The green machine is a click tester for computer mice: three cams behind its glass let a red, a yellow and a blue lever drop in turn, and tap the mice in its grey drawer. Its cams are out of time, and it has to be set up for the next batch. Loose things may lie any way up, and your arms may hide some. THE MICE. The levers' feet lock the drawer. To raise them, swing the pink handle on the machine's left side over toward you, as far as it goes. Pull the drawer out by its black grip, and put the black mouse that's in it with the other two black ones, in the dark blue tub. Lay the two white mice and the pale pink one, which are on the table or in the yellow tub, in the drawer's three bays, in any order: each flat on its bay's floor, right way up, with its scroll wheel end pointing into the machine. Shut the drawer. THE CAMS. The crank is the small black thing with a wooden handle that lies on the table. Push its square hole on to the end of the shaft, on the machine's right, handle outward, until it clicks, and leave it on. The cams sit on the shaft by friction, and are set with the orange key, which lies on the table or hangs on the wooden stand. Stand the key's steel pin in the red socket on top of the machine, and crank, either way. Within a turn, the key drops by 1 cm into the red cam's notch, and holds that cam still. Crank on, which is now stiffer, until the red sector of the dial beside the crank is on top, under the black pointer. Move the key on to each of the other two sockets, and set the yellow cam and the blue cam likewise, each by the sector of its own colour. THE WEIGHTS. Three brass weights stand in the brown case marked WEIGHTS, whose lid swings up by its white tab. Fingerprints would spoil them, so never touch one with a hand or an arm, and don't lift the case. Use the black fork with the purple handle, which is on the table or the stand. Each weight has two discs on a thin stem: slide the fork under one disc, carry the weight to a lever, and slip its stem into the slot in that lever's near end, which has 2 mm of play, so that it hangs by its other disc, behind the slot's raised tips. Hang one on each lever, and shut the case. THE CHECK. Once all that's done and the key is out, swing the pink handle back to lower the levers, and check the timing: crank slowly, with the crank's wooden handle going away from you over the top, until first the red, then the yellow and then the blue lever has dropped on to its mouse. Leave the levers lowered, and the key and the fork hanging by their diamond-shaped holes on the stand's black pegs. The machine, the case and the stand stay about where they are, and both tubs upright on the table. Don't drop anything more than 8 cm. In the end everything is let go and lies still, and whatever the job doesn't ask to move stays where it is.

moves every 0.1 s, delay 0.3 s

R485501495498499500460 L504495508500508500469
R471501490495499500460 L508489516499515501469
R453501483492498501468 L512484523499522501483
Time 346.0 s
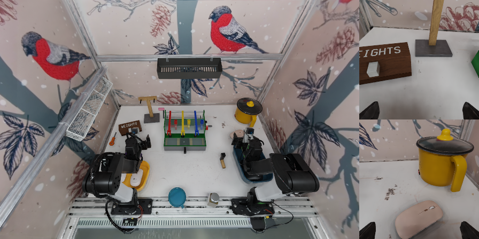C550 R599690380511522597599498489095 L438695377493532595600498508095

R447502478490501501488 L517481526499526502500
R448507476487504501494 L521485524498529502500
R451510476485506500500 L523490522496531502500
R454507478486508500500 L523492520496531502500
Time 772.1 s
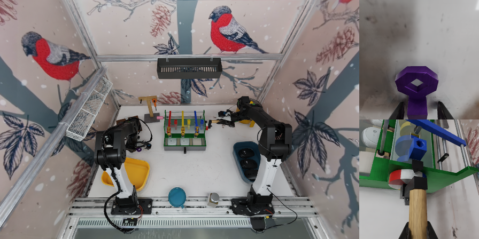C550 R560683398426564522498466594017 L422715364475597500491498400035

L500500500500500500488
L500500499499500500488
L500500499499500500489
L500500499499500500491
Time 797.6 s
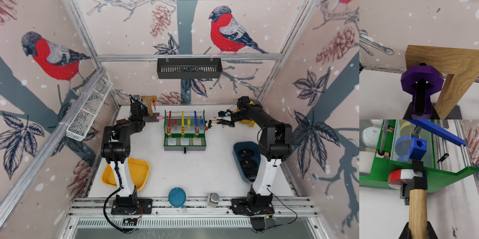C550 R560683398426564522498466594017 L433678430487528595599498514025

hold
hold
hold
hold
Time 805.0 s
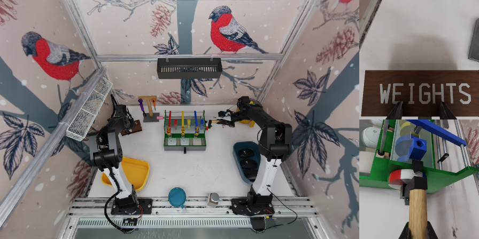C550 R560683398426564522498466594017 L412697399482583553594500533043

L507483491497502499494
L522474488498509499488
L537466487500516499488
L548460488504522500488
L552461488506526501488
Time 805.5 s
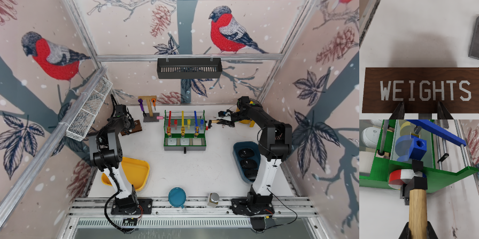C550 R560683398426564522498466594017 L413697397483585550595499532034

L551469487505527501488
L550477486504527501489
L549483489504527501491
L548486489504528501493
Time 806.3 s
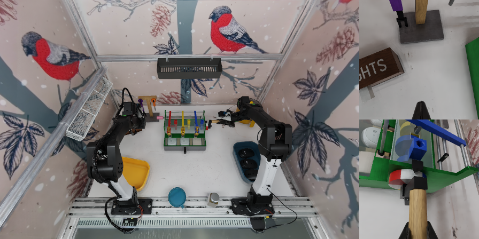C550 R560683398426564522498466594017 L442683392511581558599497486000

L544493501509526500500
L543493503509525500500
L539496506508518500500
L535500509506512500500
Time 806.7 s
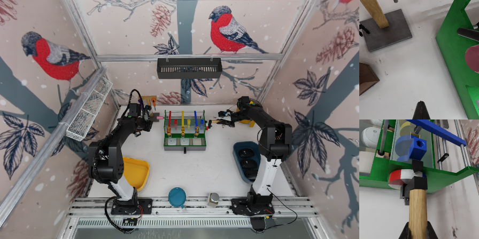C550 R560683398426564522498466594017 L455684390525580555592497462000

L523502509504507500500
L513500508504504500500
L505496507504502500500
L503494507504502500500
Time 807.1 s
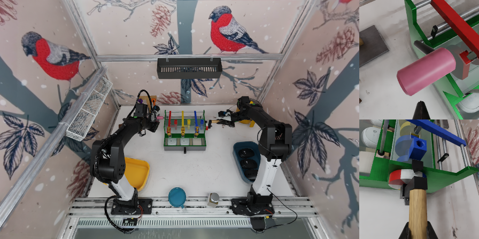C550 R560683398426564522498466594017 L466685391533578553586498449000

L502495506504501500500
L502495505503501500500
L502495505503502500500
L502495505503501500500
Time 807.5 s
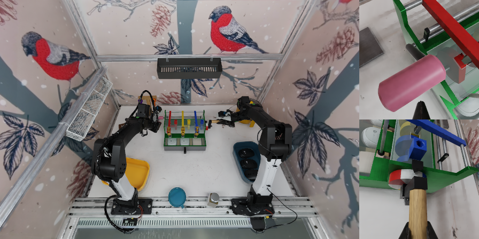C550 R560683398426564522498466594017 L466685391534577554586498448000

L502495505503502500500
L503495505503502500500
L502495505503502500500
L503495505503502500500
L503495505503502500500
L503495505503502500500
L503495505503502500500
L503495505503502500500
L502495505503502500500
L502496504503501500500
L501496504
L501497503
L501497502
L501498502
L501498502
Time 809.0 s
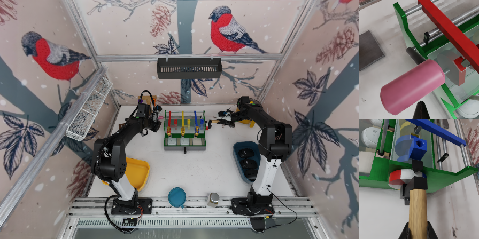C550 R560683398426564522498466594017 L467684392534577555585499448000

L500498502
L501495508
L501493514
L501490519
L500490518499501501500
L500489519499501502500
L501484525501501502500
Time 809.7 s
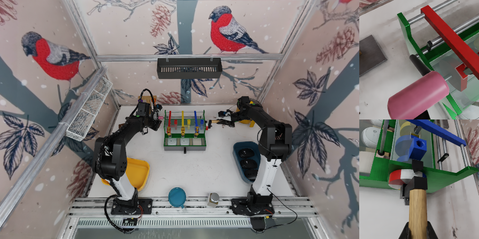C550 R560683398426564522498466594017 L467683395534576555585499448000

L502481529503501502500
L501481531504501502500
L501486529503501502500
L501491526
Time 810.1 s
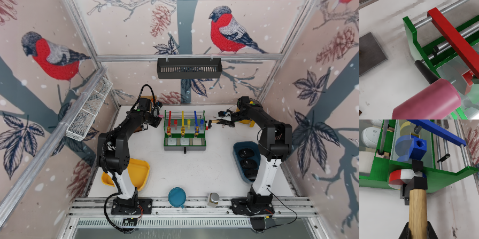C550 R560683398426564522498466594017 L466682399533580549585497448000

L500496523499500502500
L500500521498500503500
L499503521498500503500
L498505520499500503500
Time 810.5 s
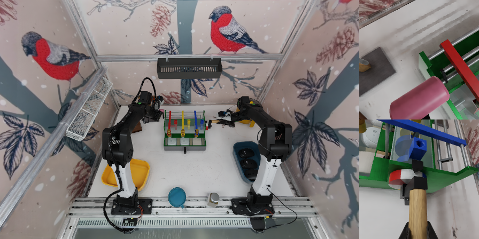C550 R560683398426564522498466594017 L467679408532580550585498447000

L498507519499500503500
L498507519499500503500
L498507518500500503500
L497506518501500503500
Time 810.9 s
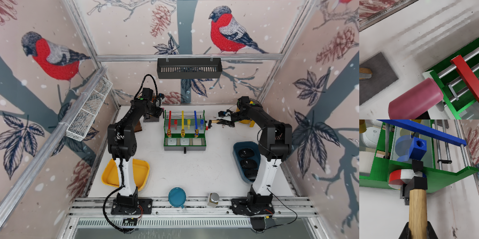C550 R560683398426564522498466594017 L467681414532583546585497447000

L498505521503499503500
L498507525504499503500
L498507525506499502500
L498506525508499502500
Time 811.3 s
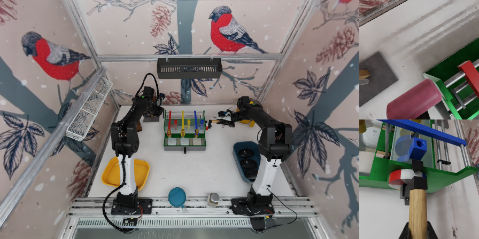C550 R560683398426564522498466594017 L468683415531585542584495446000

L498505526509499502500
L498504526509499502500
L498503520510499502500
L498502515510499502500
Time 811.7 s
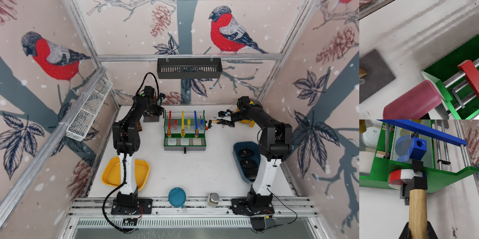C550 R560683398426564522498466594017 L468683415532587539584493446000

L498502511510499502500
L497494512510498502500
L496485509511498502500
L497481505510499501500
L497480502510499501500
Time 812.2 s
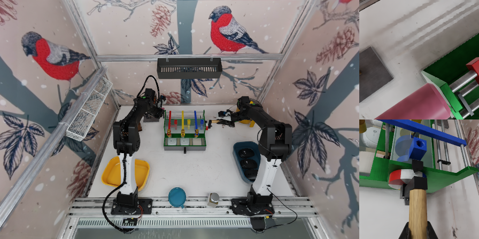C550 R560683398426564522498466594017 L468689415531587539584494446000

L497479498508499501500
L497480495507499501500
L497482494505499501500
L497485495504499501500
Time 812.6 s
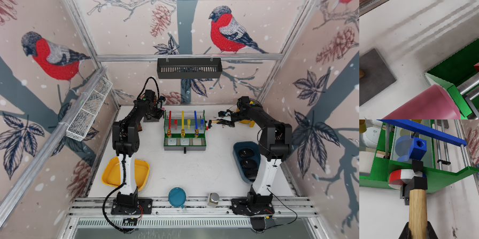C550 R560683398426564522498466594017 L467688415531585543584497446000

L497487497503499501500
L497489497502499501500
L497489497
L497489497
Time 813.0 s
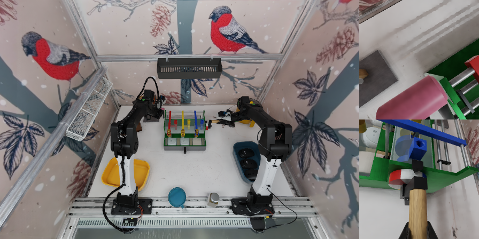C550 R560683398426564522498466594017 L467686415531584545584498446000

L497489496
L497489496
L497489497
L497489496
L498489496
L498489496
L498489496
L497489497
R499500502 L492488488
R499500504 L487488479
R500502509 L481485470
R500503513 L477481469504500500500
R499504516 L471475468507502498500
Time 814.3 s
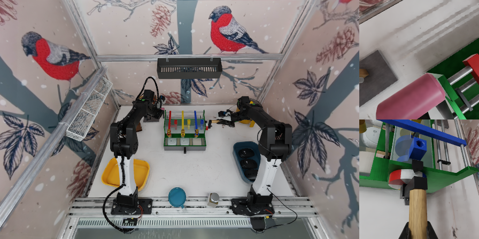C550 R560683398426564522498466594017 L467686412531584544584498446000

R499506516 L469471465508505496500
R500508515 L471467465509507495500
R499510514 L473466465510509494500
R499511513 L479472467508509495500
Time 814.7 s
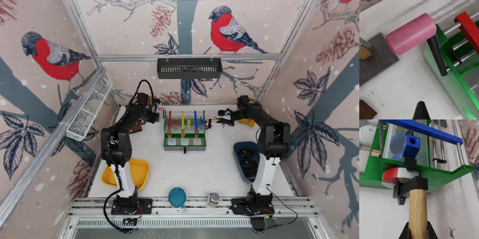C550 R560683402426564522498465594017 L458681400531583547585498447000

R499513513 L484478468506509495500
R499515512 L494489477503508496500
R499517511 L501497484500507497500
R499514508 L505501490499505498500
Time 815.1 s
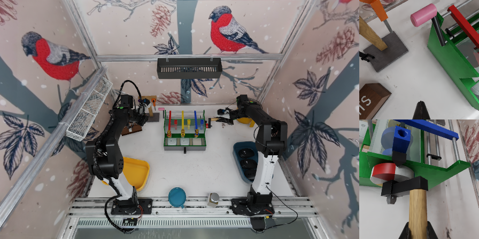C550 R560685405426564523498465594017 L448671392536576554582501443000

R499512505 L505502492498503498500
R499509503 L503502493498502498500
R499508502 L503502493498502498500
R499508502 L502502493
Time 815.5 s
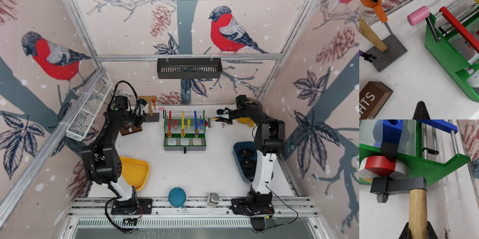C550 R560688408426563523499464593017 L448669389539575554580501440000

R499508502 L502502493
R499508502 L502503494
R499507501 L502503494
R500504500 L501502494
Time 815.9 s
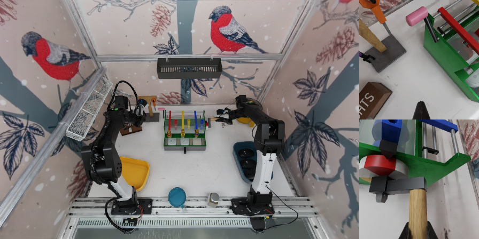C550 R560688408426563523499464593017 L448669389540574554579501439000

R499502499 L501503494
R499502498 L501503494
R499501498 L502503494
R499501498 L501502494
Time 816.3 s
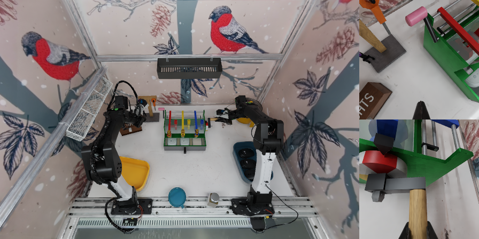C550 R560689409426563523499464593017 L448669389540574554579501439000

R499501498 L501502494
R499501498 L501503494
R499501498 L501502494
R499501498 L501502494
R499501498 L501503494
L501502494
R500503500 L501502494
R499505501 L501502494
R499509502 L501502494
R500513503 L501502494
R499516502 L501502495
R499517501 L501502496
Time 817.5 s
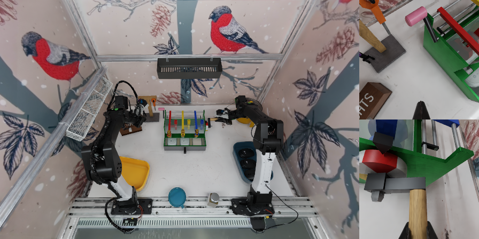C550 R560690409426563523499465594017 L448669389540574553579501439000

R499518498 L501501497
R499519497
R499520495
R499521493
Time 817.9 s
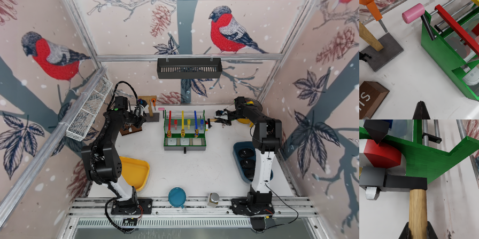C550 R560693410426563523499465594017 L448670388542575552579499438000

R499522490
R499522489
R499519488
R499515487
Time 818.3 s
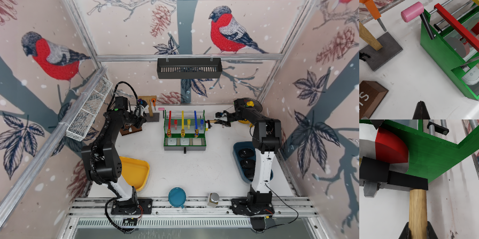C550 R560698410426563524499464593017 L448670388542575551579499438000

R499512486
R499507488
R500503490504499499490
R501501491505499498490
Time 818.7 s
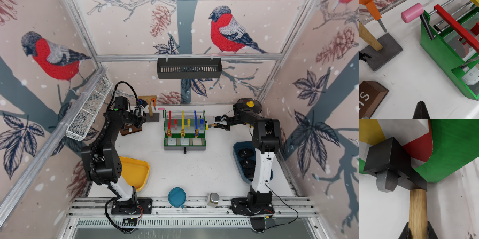C550 R560705405426564520499469595017 L448670388542575552579499438000

R501501490505500498490
R501500489505500498490
R501499487505500498490
R501498487504500498490
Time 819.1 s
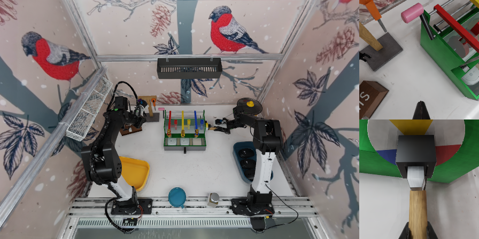C550 R560706401425563519499470595017 L448670388542575552579499438000

R501498489503500498490
R501498492502499498490
R501498495502499498490
R501498495
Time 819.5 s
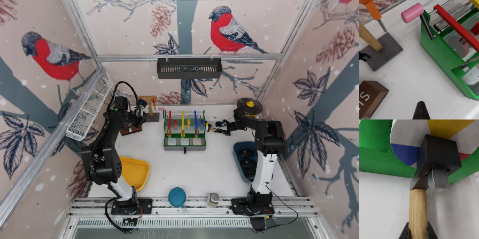C550 R560707398425563521499467594017 L448670388542575552579499438000

R501498495
R501498495
R501498495
R501498495
R501498495
R501497496
R501498497
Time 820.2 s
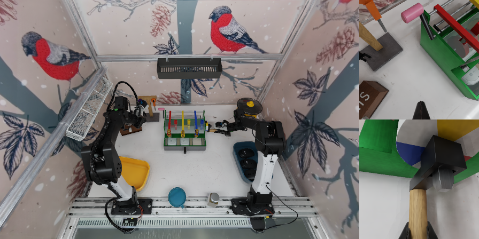C550 R560707398425563521499467594017 L448670388542575552579499438000

R500498499
R500498499
R500498499
R500498499
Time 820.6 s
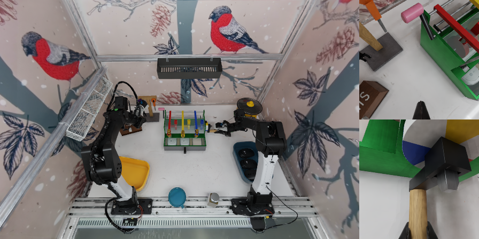C550 R560706397425563522499466594017 L448670388542575552579499438000

R500498500
R500498500
R500498500
R500498500
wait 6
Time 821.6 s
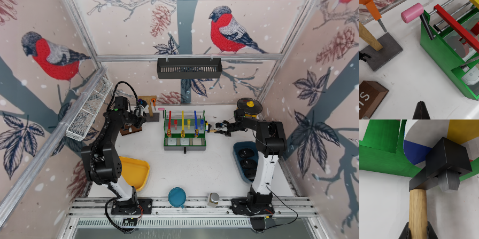C550 R560706397426564522498465594017 L448670388542575552579499438000

hold
R500499497
R500498495
R500497491
R500496489
R500495488
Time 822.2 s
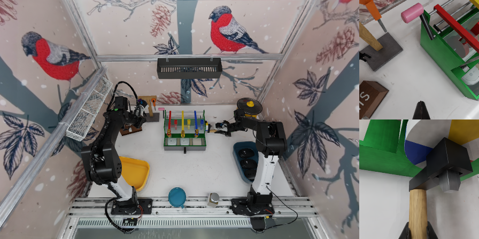C550 R560706396426564522498466594017 L448670388542575552579499438000

R500494489
R500493490
R500492490
R500491491
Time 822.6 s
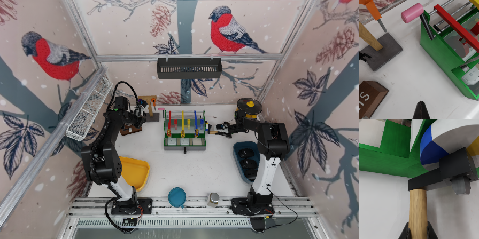C550 R561705392426564522498466594017 L448670388542575552579499438000

R499490491
R500488491
R499486490
R499484491
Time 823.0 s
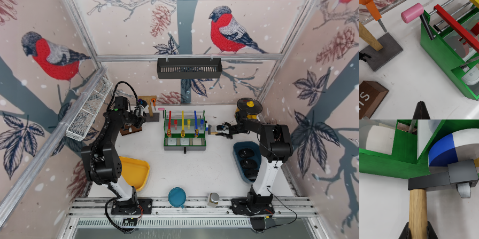C550 R561702389427564523498465594017 L448670388542575552579499438000

R500484493
R500485495
R500484496
R500483498
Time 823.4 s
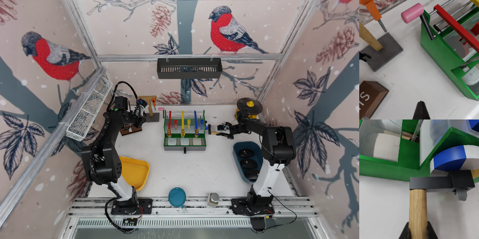C550 R561698387427564523498464593017 L448670388542575552579499438000

R500481499
R500481501
R500480503
R499479505
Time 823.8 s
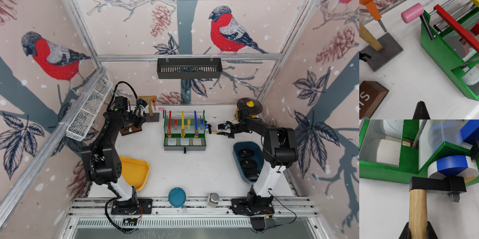C550 R561694386427564523498464593017 L448670388542575552579499438000

R499479507
R499482506
R500487505
R500490504
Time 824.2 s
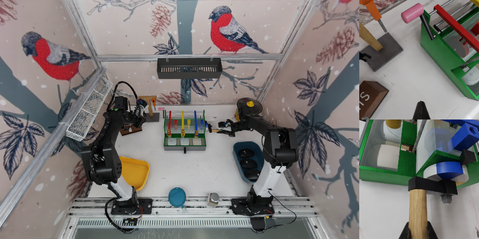C550 R561691387427565522498466594017 L448670388542575552579499438000

R500491504
R499491504
R499491504
R500491504
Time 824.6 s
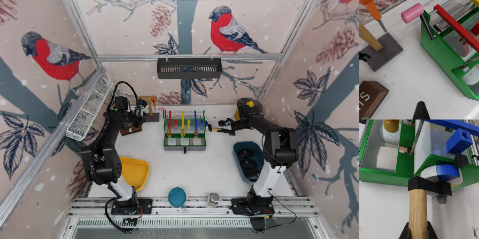C550 R561690387427565522498466594017 L448670388542575552579499438000

R500491504
R499491504
R500491504
R500491504
R500491504
R499491504
R499489505
R500489506
R500488507
R500488508
R500491506
R500495504
